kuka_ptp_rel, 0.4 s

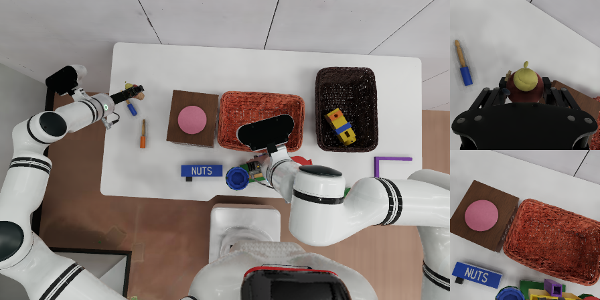R joints 105 85 53 80 93 -96 -111, 309 30 328, 19 8 -98, 34 -94 -1, 16. L joints -47 -51 -25 -54 42 -40 -3, 498 409 203, 50 -19 -85, 30 -88 37, 41. Camera 275 115 955, 8 1 -100, 5 -100 -1

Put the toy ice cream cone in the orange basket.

R: PTP_REL {A1 -3.68, A2 -5.35, A3 0.00, A4 12.19, A5 -7.96, A6 4.73, A7 -4.99}
L: PTP_REL {A1 -12.40, A2 4.16, A3 9.54, A4 -5.06, A5 1.77, A6 -5.90, A7 -26.69}
L: GRIP(0.0)
